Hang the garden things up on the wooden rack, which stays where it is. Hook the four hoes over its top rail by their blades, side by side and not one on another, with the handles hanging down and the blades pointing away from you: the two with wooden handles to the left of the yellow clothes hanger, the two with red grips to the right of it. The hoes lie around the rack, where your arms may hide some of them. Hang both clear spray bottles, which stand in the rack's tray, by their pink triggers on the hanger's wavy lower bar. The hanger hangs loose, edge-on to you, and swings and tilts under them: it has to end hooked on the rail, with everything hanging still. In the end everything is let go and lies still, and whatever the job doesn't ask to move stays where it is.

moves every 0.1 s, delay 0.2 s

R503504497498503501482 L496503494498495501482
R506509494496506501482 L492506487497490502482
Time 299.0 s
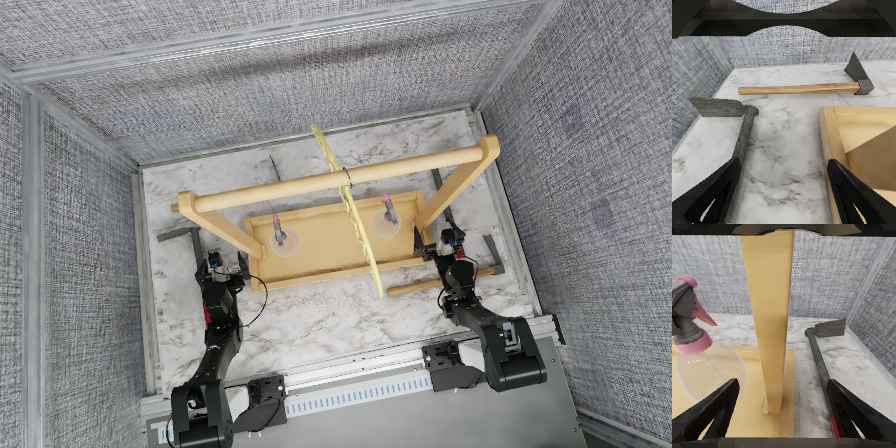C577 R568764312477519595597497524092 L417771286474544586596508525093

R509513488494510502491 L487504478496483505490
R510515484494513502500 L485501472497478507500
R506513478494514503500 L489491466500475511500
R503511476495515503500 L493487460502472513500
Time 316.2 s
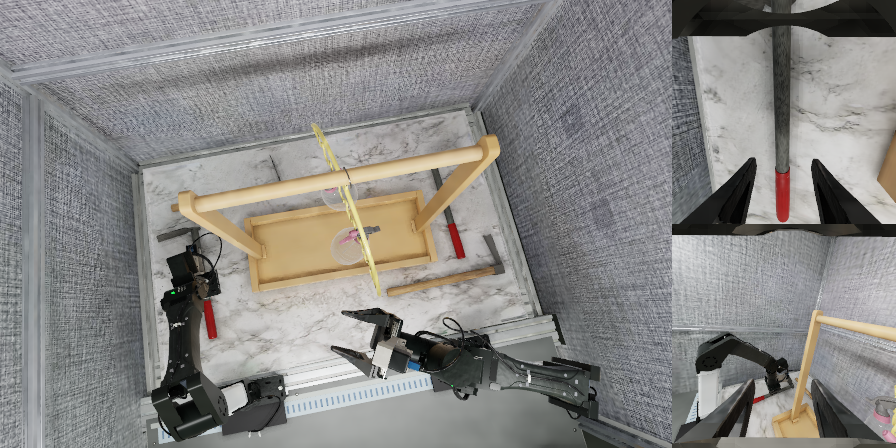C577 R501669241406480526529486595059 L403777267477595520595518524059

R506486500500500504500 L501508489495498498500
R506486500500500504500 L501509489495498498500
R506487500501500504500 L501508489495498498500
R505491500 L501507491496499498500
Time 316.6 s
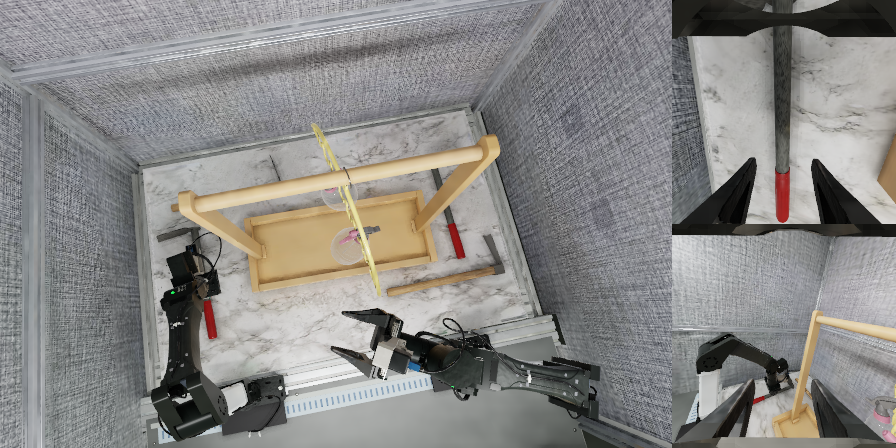C577 R501668240406479526530486594059 L402778267477595520595518525059

R503494500 L502505493497500499500
R503494499 L501503495
R503495499 L502503497
R503495499 L501503497
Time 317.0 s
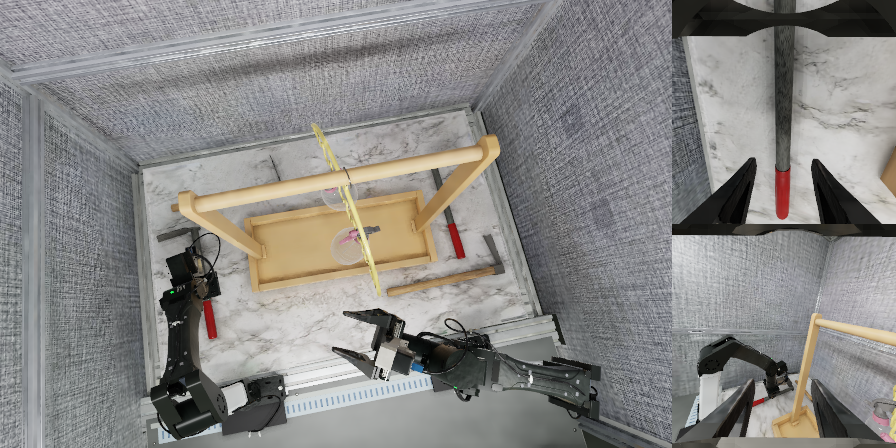C577 R502667240406478526530486594059 L402779265478596517595517526059

R502496500 L501502498
R501498500 L501501499
hold
hold
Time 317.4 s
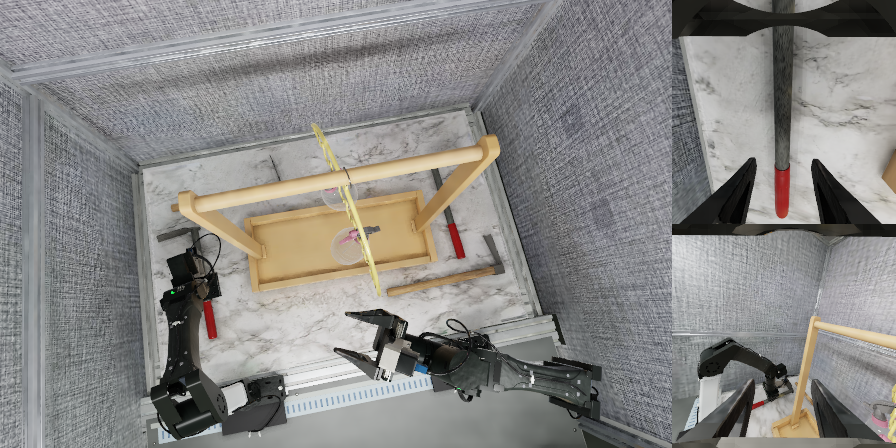C577 R503665240407476526530486594059 L403780264479596516595517525059

hold
L496509505502501501474
L491518509503502501474
L490524509503501501486
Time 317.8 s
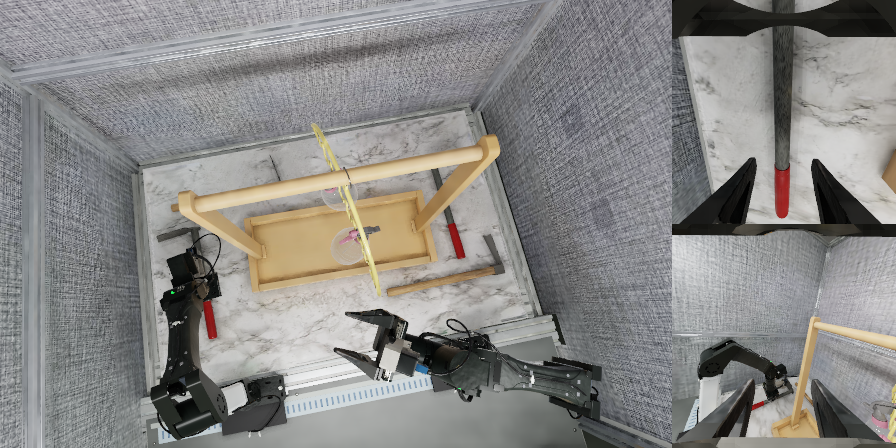C577 R503665240407476526530486594059 L403780264479596516595517525053

L490523510503501501500
L493516511504501501500
L495510511504501501500
L496507510504501501500
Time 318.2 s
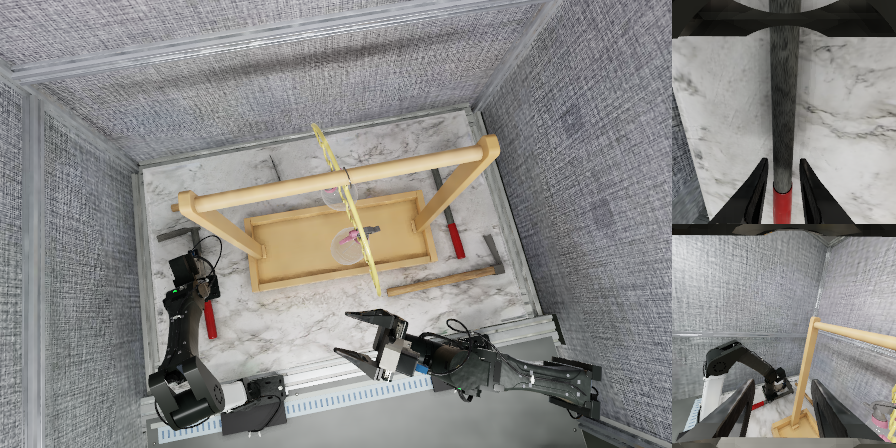C577 R503665240407476526530486594059 L401787264479597514595517526034

L496506508503501501500
L498504505501501500500
L499501502
L499499502
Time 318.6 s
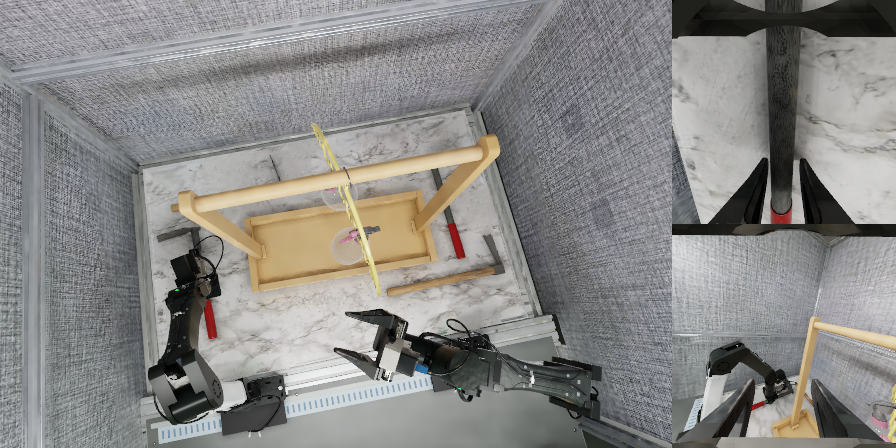C577 R503665240407476526530486594059 L400791265478596515595517526034

L499498502
L499498502
L499498502
L499498502
L499498502
L499498502
L499498502
L499498502
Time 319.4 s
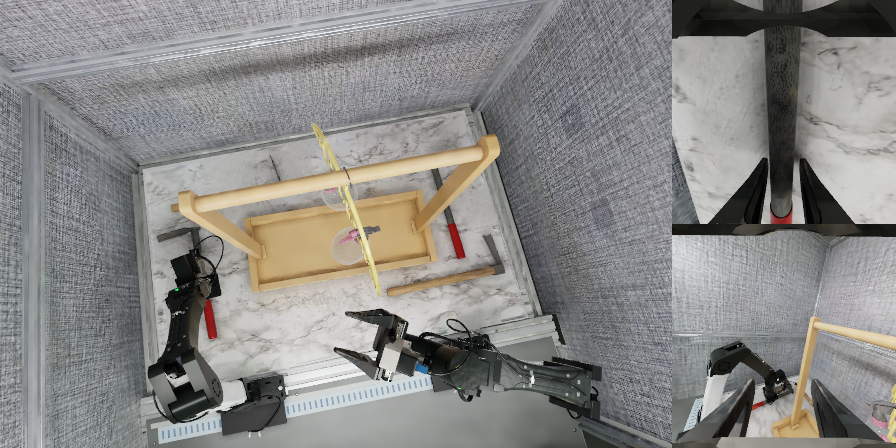C577 R503665240407476526530486594059 L400791265478596515595517526034

L500498502
L500498502
L500498502
L500499502
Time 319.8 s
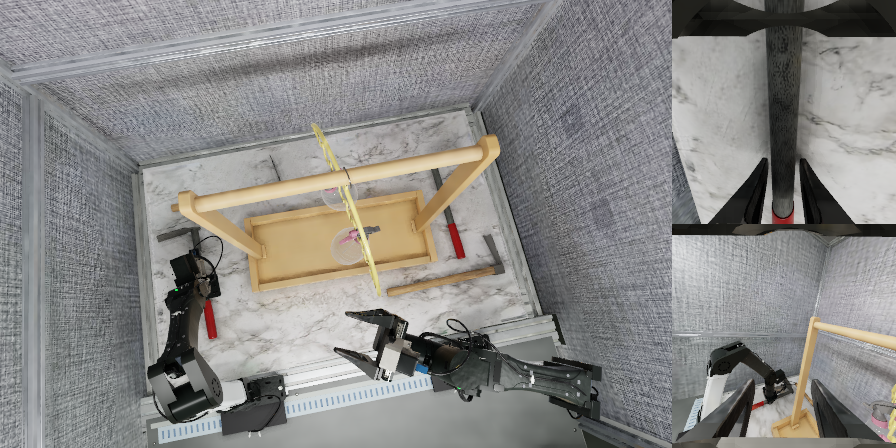C577 R503665240407476526530486594060 L400791265478596515595518525034

hold
hold
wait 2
L500499500500500500466
L500499500500500500466
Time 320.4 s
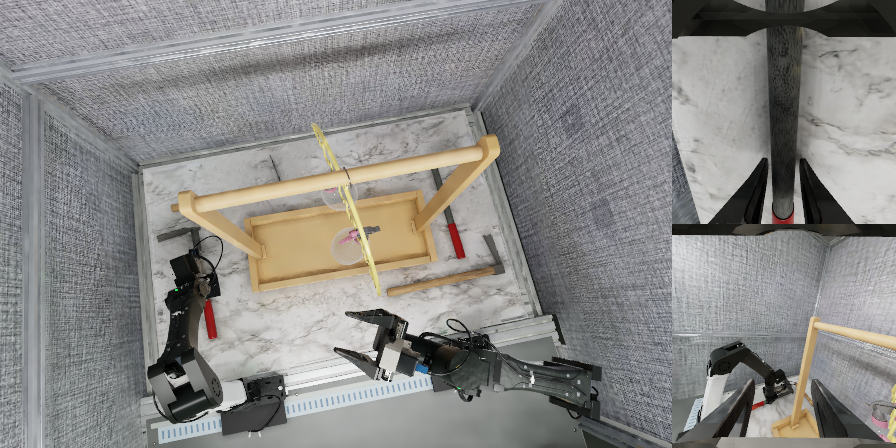C577 R503665240407476526530486594060 L400791266478596516595518525034

L500499500500500500479
L500499500500500500479
L500499500500500500479
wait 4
L499488502501500501490
L497477504502500502490
L499463506503499502490
L499450509505498503490
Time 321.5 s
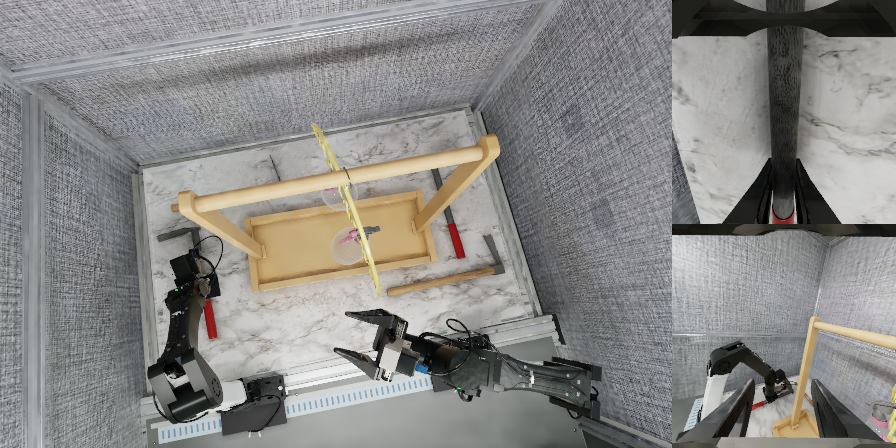C577 R503665240407476526530486594060 L400791265479596515595517525022

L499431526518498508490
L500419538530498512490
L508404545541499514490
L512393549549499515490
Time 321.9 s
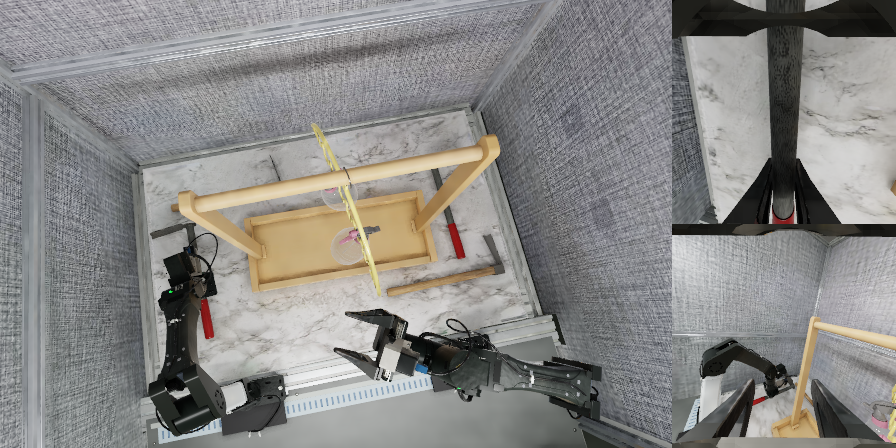C577 R503665240407476526530486594060 L401778267477595521595517526022

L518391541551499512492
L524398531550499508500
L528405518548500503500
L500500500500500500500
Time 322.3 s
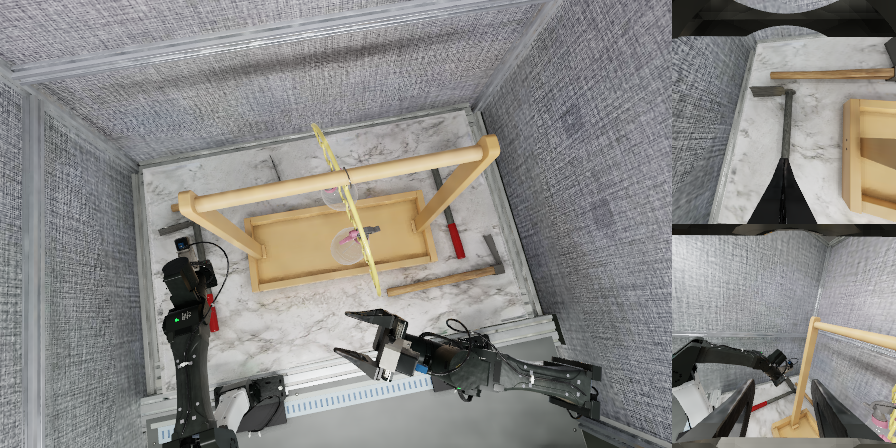C577 R503665240407476526530486594060 L405749279466574559593519530000

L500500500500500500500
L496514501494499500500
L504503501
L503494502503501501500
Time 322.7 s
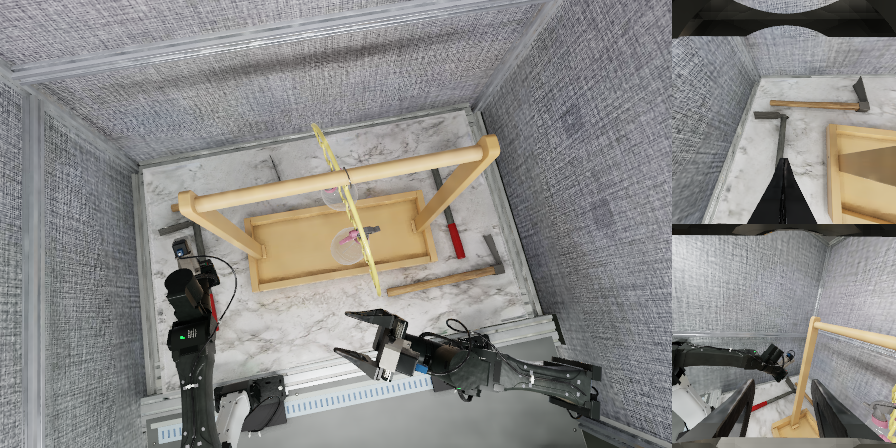C577 R502665240407476526530486594060 L410735281465558574593514533000

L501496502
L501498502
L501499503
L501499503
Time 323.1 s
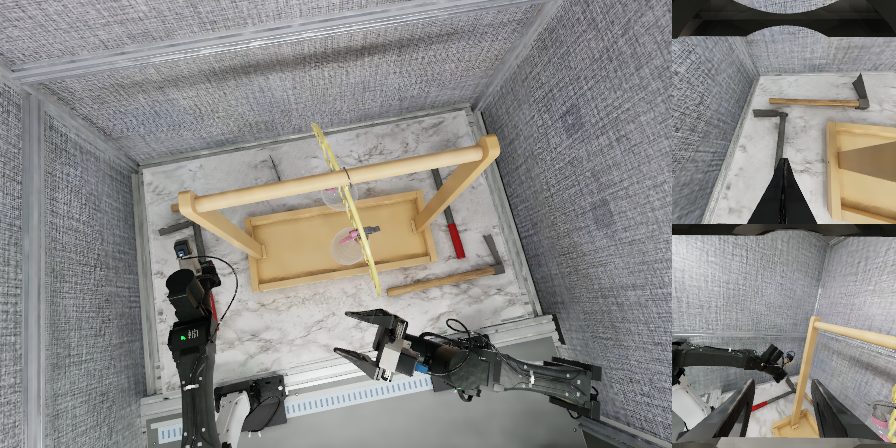C577 R502665240407476526530486594060 L411735281466558574594514532000

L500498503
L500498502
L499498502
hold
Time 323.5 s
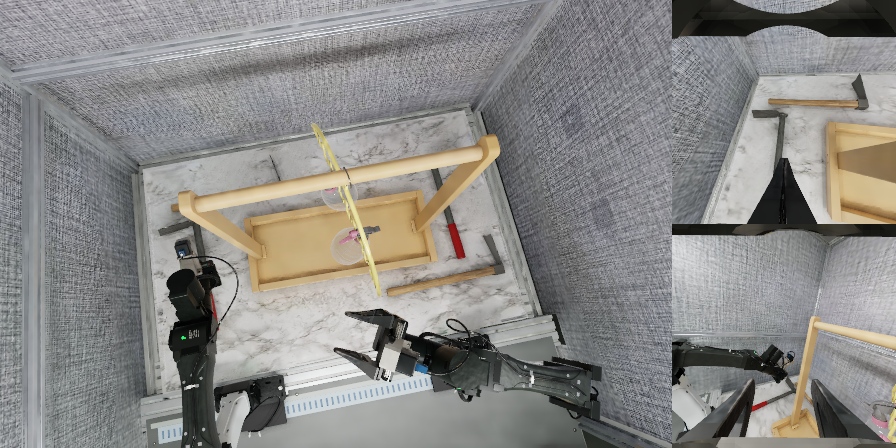C577 R502665240407476526530486594060 L411735281466558574594514532000

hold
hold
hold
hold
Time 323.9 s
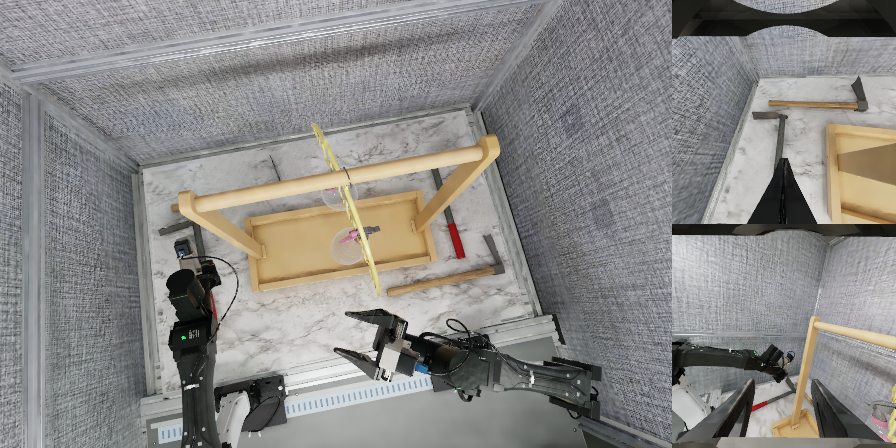C577 R502665240407476526530486594060 L411735282466557575594514532000

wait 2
L498508497495499499540
L496516495491499499540
L494528493486499498533
L493537492481499498509
L490547489476499496505
L489554486472498495500
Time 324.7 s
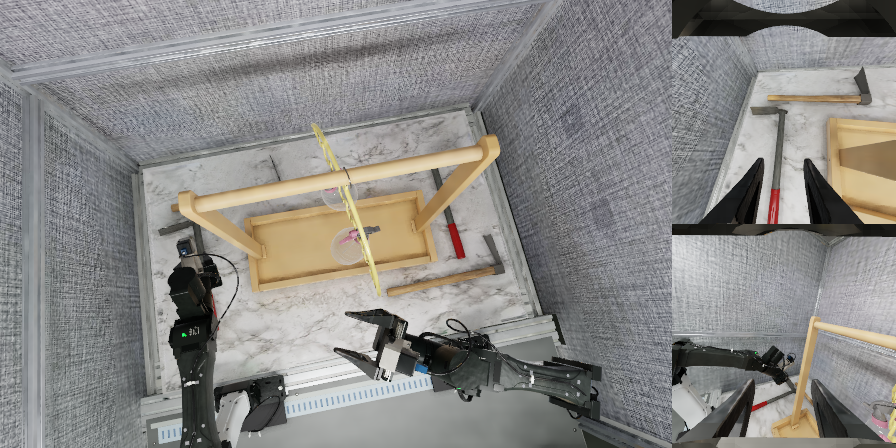C577 R502665240407476526530486594060 L411739281466562571594516531045

L488560482469498493500
L488564478467498492500
L489562476468498491500
L490558475469498491500
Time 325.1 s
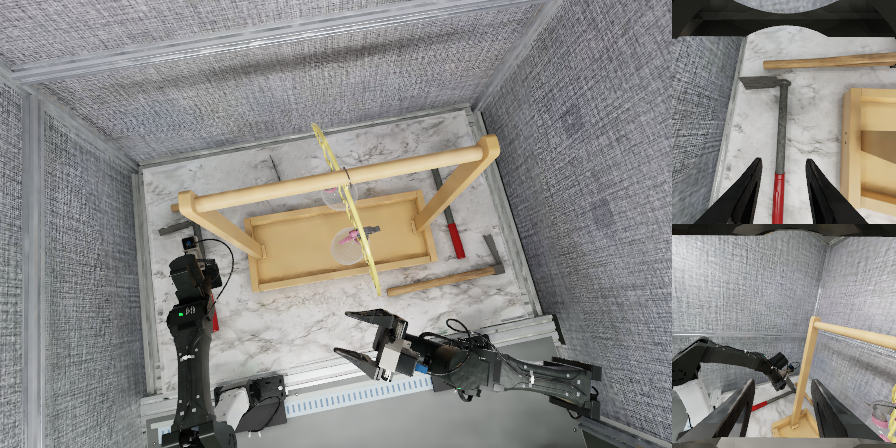C577 R502665240407476526530486594060 L407757278469581551594519528047

L493547477474498492500
L494539480479497493500
L497525486486498495500
L498515493492498497500
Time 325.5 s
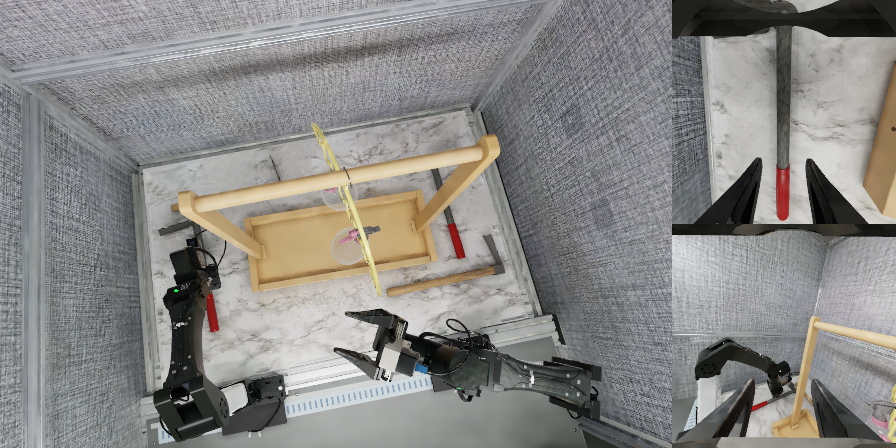C577 R502665240407476526530486594060 L404775272475594525595519525047

L499507496495498498500
L498503497497498498500
L499502497497498498500
L499503496497498498500
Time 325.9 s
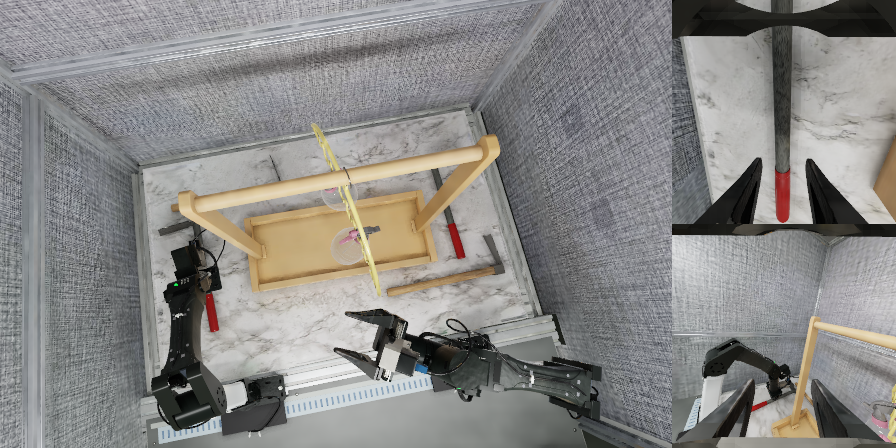C577 R502665240407476526530486594060 L403779270477596518595518524047

L499503496497498498500
L499503496497498498500
L500503496497499499500
L501502496497499499500
L501501496
L500501498
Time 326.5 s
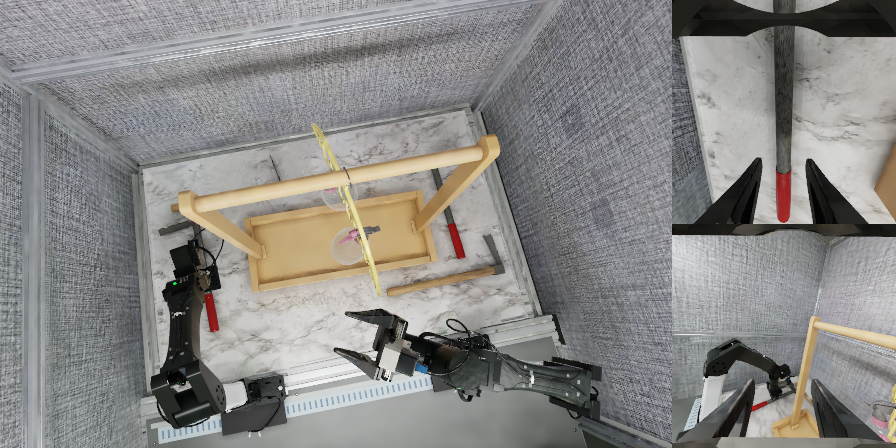C577 R502665240407476526530486594060 L403780270478596517595518525047

hold
hold
hold
hold
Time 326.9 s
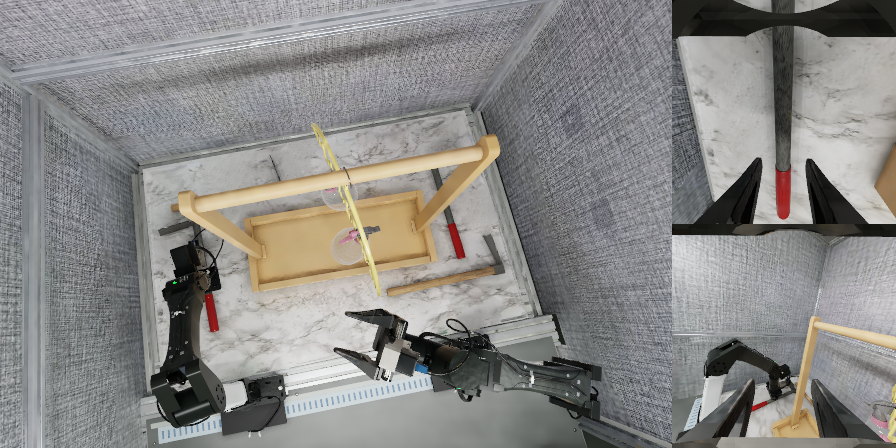C577 R502665240407476526530486594060 L403780269478596515595518525047

hold
L496509505502500501486
L492518509504501501486
L491524509503501501492
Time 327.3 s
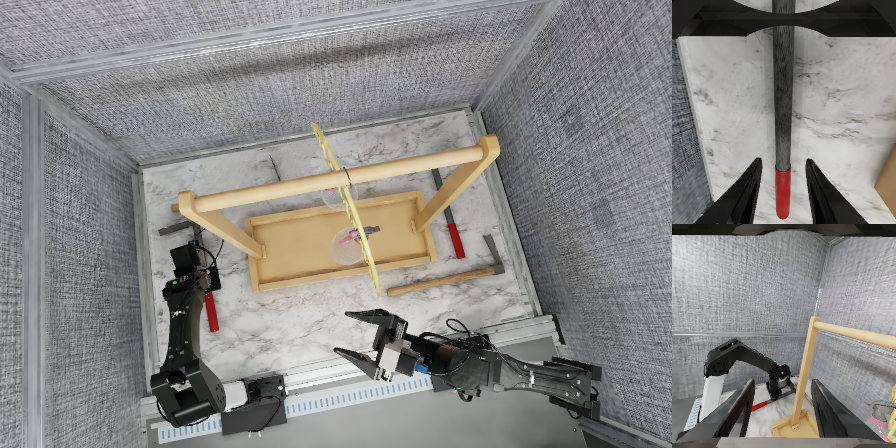C577 R502665240407476526530486594060 L403780269478596515595517525044

L494527505
L497523503
L499518502
L499513502501502500500
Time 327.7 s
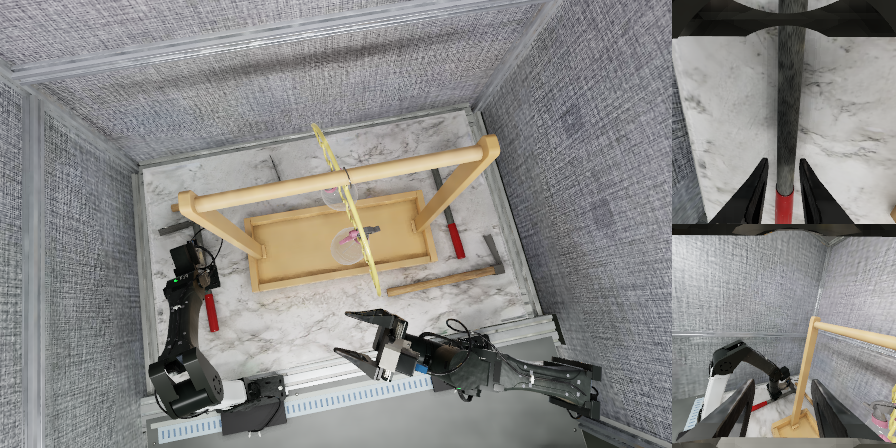C577 R502665240407476526530486594060 L400786271478596516595517527034

L500512501
L502509498499502500500
L503507495498502500500
L503505495498502500500
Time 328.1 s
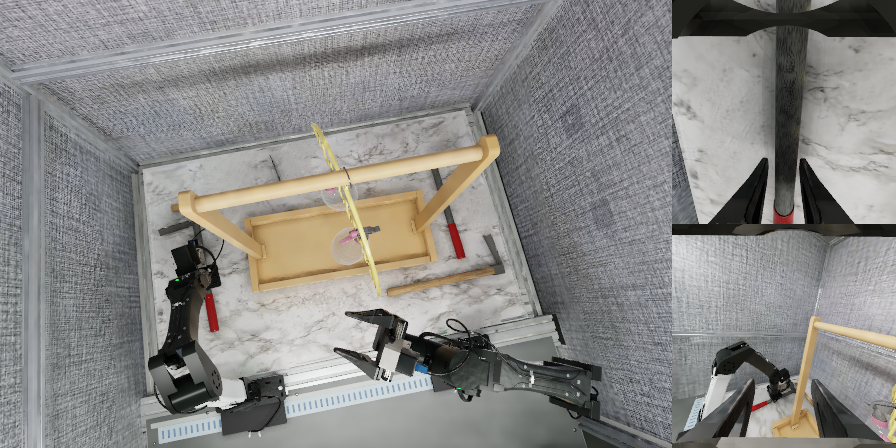C577 R502665240407476526530486594060 L400789272477596517595517528034

L503505495498502500500
L503505495498502500500
L503505495498502500500
L503505495498502500500
L503505495498502500500
L502504496
L501502499
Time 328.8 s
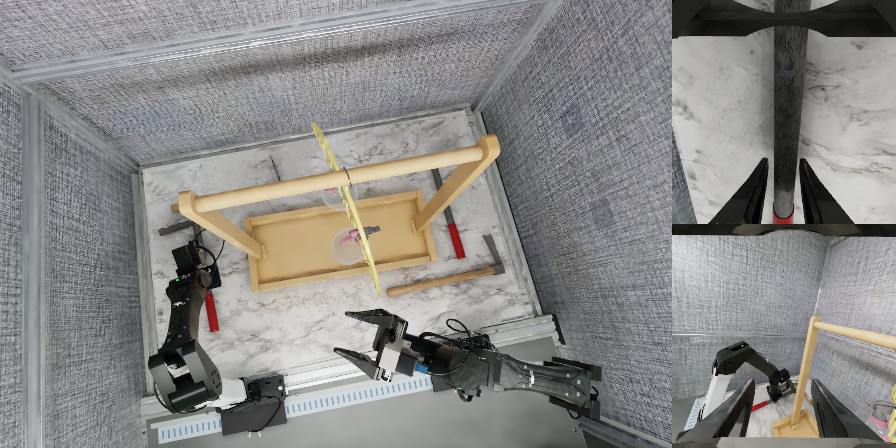C577 R502665240407476526530486594060 L400790272478596517595517527034

hold
hold
hold
hold
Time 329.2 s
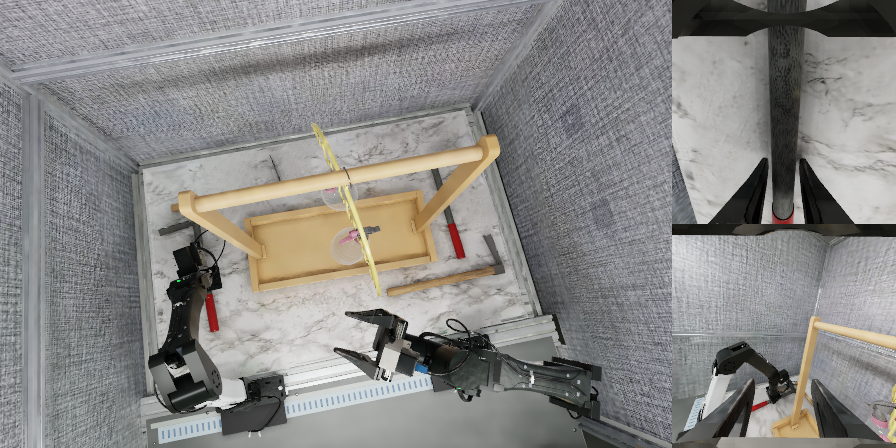C577 R502665240407476526530486594060 L400791271478596515595517526034

hold
hold
L500500500500500500466
L500500500500500500466
L500500500500500500480
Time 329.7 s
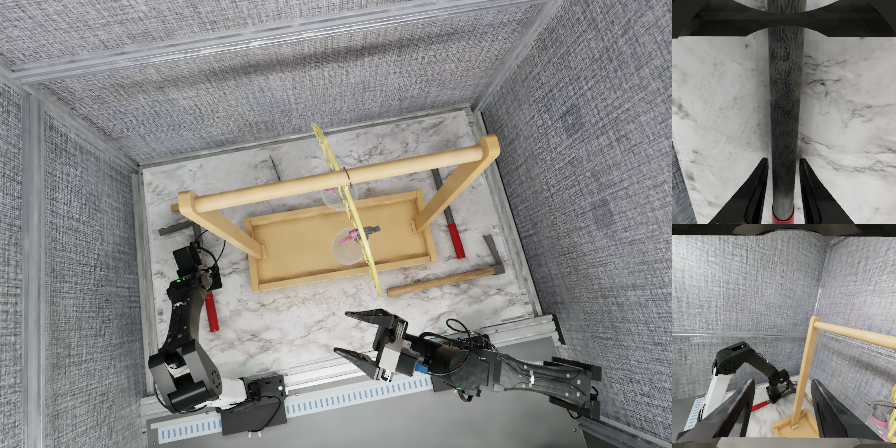C577 R502665240407476526530486594060 L400791271478596516595518526034

L500500500500500500479
L500500500500500500479
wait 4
L499488502501500501490
L497477504502499502490
L498464503502498502490
L498451503503497502490
L501430514515496506490
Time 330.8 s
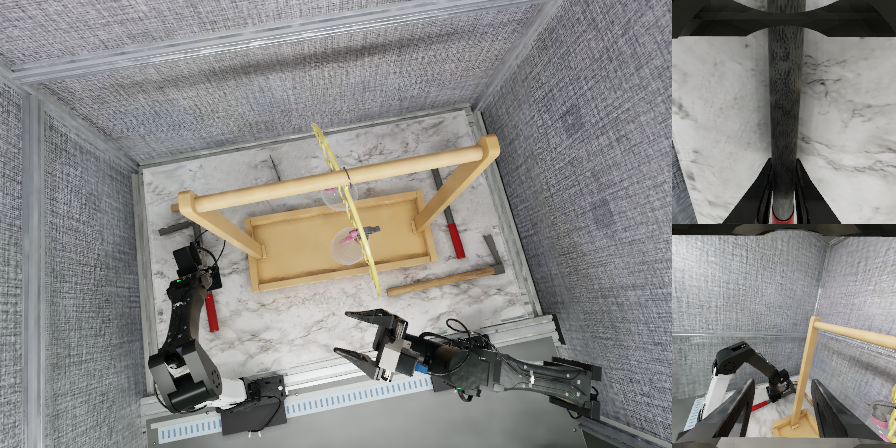C577 R502665240407476526530486594060 L400791271478596515595518525022

L504413526527494510490
L513395535540493511490
L520386537548493510490
L525384531552493506490
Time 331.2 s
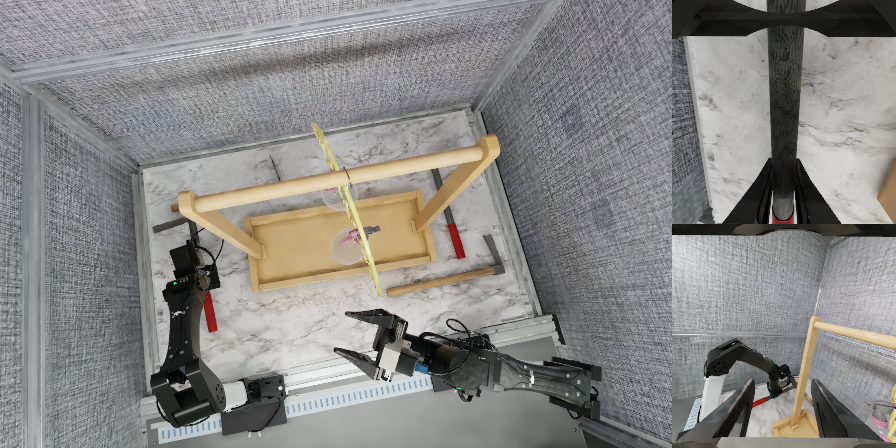C577 R502665240407476526530486594060 L403777272475594523594519528022

L528385524555493503490
L530384516556495499490
L532380511558496496490
L535375504560500491490
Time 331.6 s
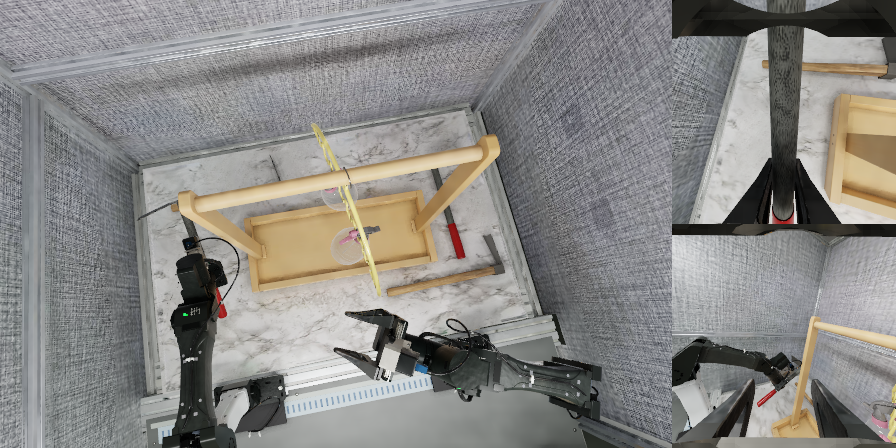C577 R502665240407476526530486594060 L413749279469575558593511536022

L537371498562503488490
L540371488561507485490
L543371480561512484490
L547374470558518487490
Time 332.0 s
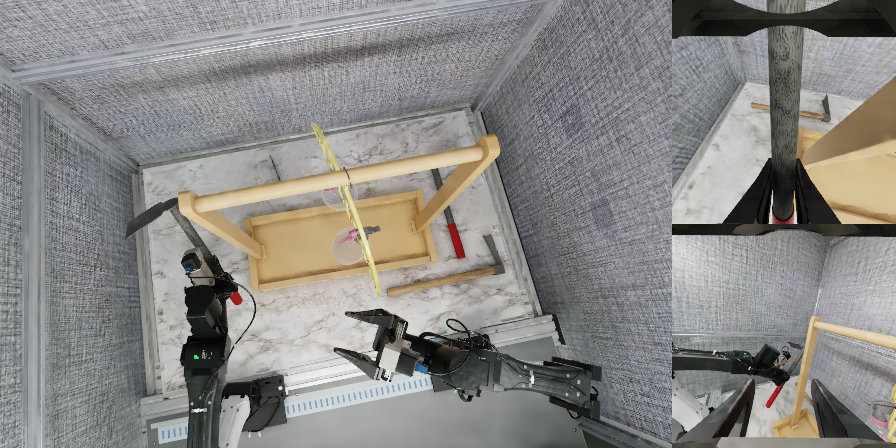C577 R502665240407476526530486594060 L424727278473549583593493535022

L550377462556523491490
L559387457552530498490
L566395453549535503490
L574413453544539509490
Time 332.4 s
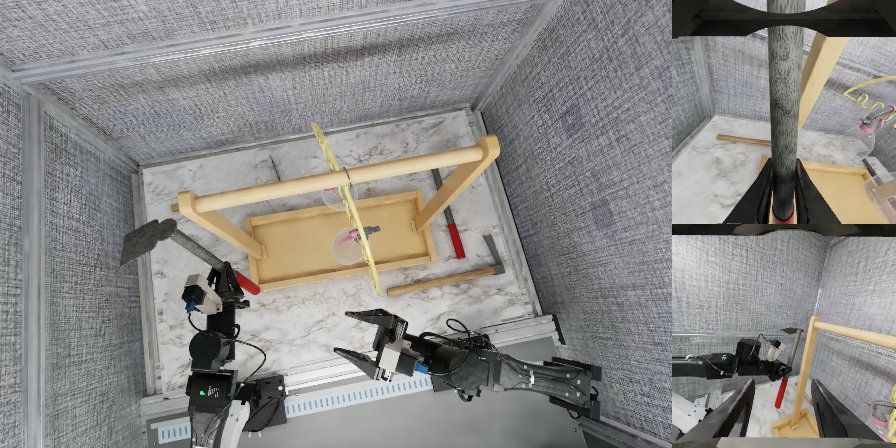C577 R502665240407476526530486594060 L440702272493508599596472509022

L578427453540540513490
L579439450537542512490
L577446446535543510490
L569453446531541505490
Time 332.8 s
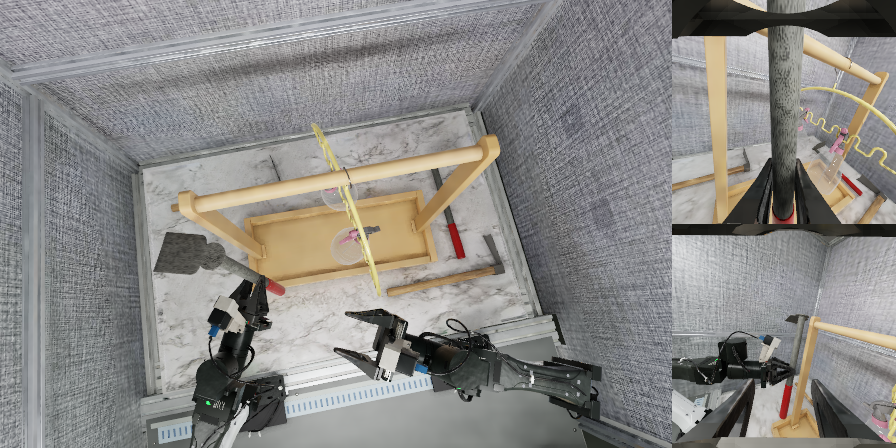C577 R502665240407476526530486594060 L464690265532485594592482466022

L562457446528539502490
L548459450525532499490
L536460455522527497490
L518460465519517494490
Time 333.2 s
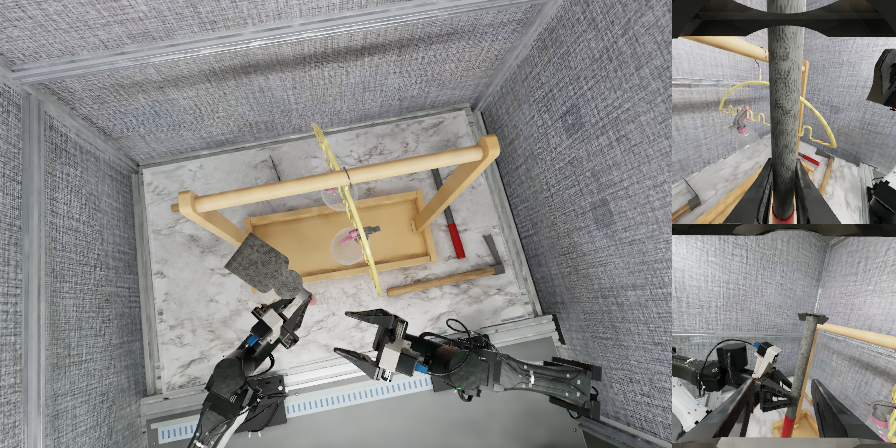C577 R502665240407476526530486594060 L489690257569482570571495429022

L505460474516509492490
L496458479516504491490
L494458481516502491490
L493458482516502491490
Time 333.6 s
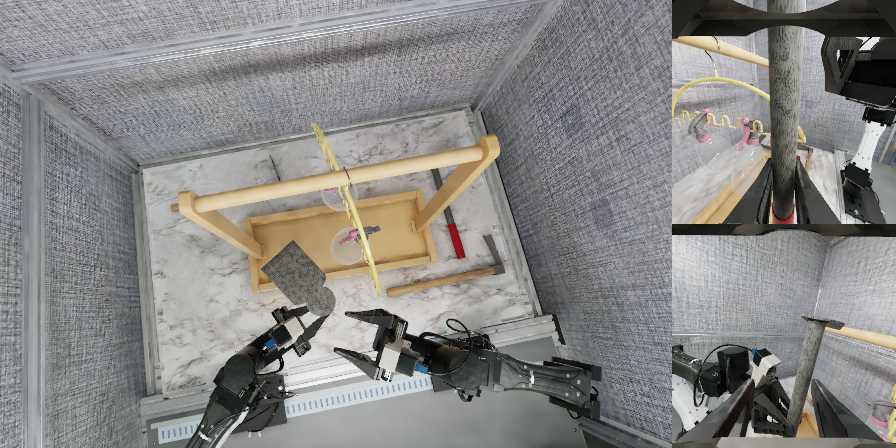C577 R502665240407476526530486594060 L498691252580483557557498418022

L493458482516502491490
L492458483516502491490
L492458483515502491490
L492460483515501491490
L493463485513501492490
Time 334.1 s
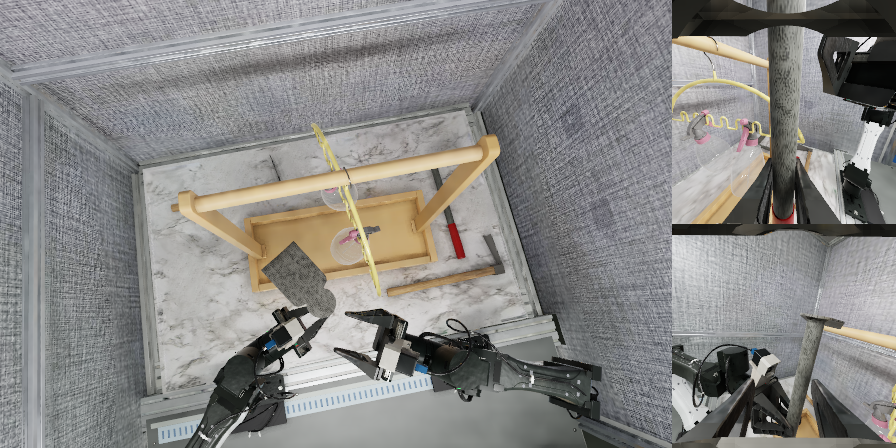C577 R502665240407476526530486594060 L498690252581482556557499418022

L494469488511500493490
L496477493508500495490
L498485496505500497490
L499491499
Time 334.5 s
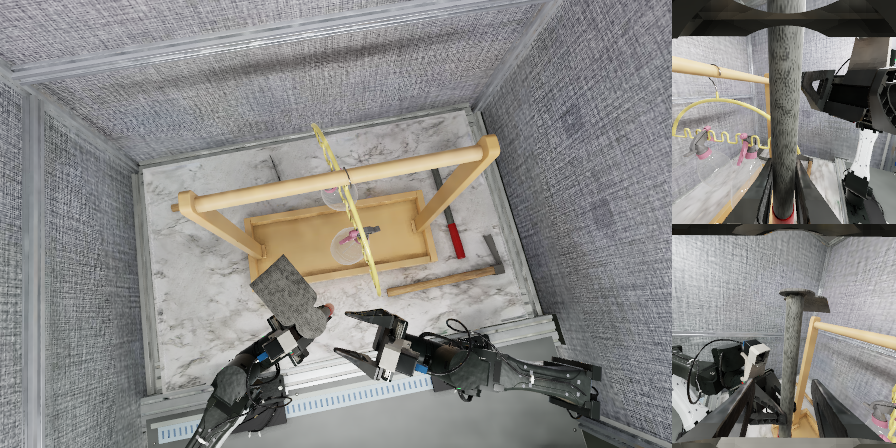C577 R502665240407476526530486594060 L497683248580472553556503417022

L500497500
L500502502
L501504502
L501504502
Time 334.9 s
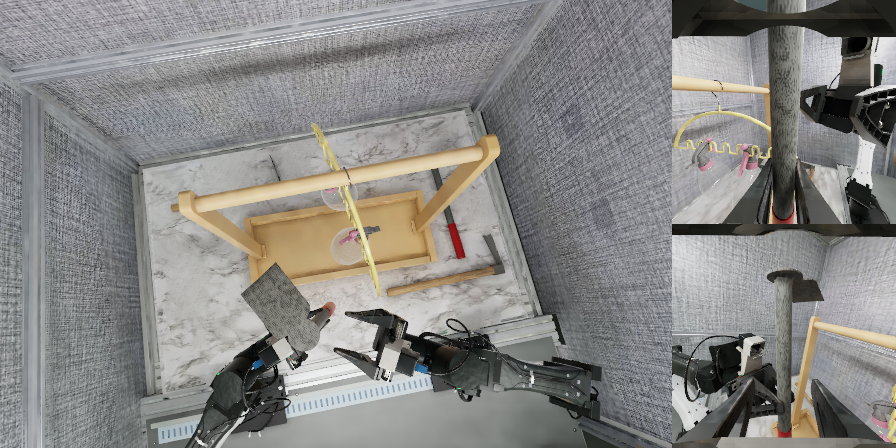C577 R502665240407476526530486594060 L497679247580468551556506417022

L501504502
L501504502
L501504502
L501504502
L501504502
L501504502
L500503502
L500502502
hold
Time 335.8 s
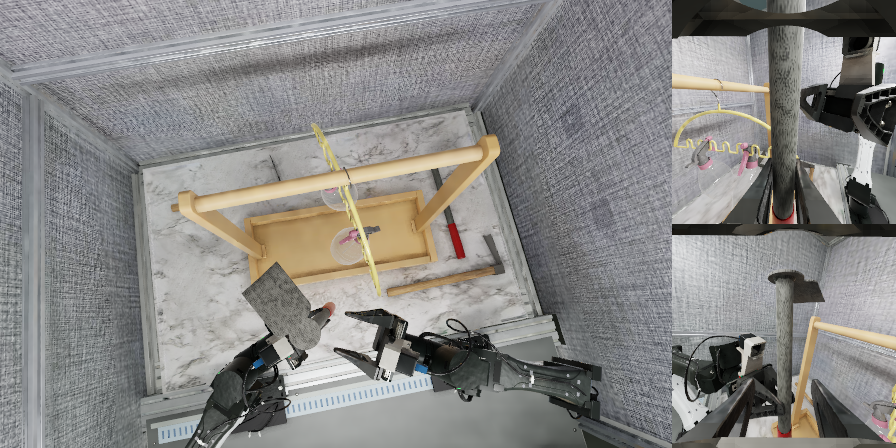C577 R502665240407476526530486594060 L497680247580469552556505417022

hold
hold
hold
R494497501500499500480
R488495503500498501480
